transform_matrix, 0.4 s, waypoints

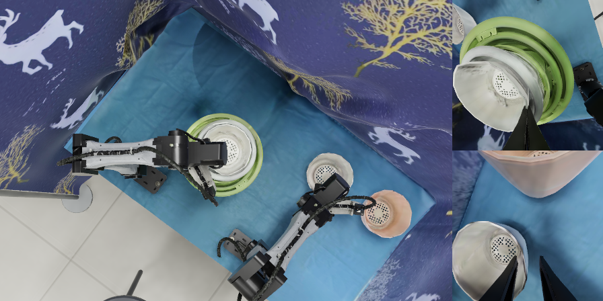R 270 -307 75, 31 -27 -91, -88 -45 -17, 35. L 140 60 237, 17 -14 -98, -81 54 -22, 1. Camera 72 -69 1690, 8 6 -99, 59 -80 0
right matrix: 0.369 -0.876 0.310 0.270 -0.851 -0.453 -0.266 -0.307 0.373 -0.166 -0.913 0.075; gripper: 0.035
left matrix: -0.554 -0.815 0.169 0.140 -0.832 0.536 -0.142 0.060 0.025 -0.219 -0.975 0.237; gripper: 0.001

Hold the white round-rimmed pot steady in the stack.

right matrix: 0.303 -0.890 0.341 0.248 -0.840 -0.418 -0.347 -0.311 0.451 -0.181 -0.874 0.187; gripper: 0.050
left matrix: -0.559 -0.790 0.252 0.139 -0.827 0.505 -0.247 0.061 0.068 -0.346 -0.936 0.298; gripper: 0.000
